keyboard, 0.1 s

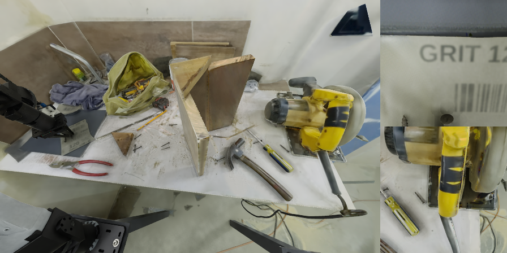R 384 143 125, 4 89 46, 99 1 -11, 93. L -553 434 256, -6 99 9, 83 0 55, 17. Camera 457, -5 84 54, 100 6 0

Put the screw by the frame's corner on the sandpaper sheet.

L> d3 r11 s1 e1
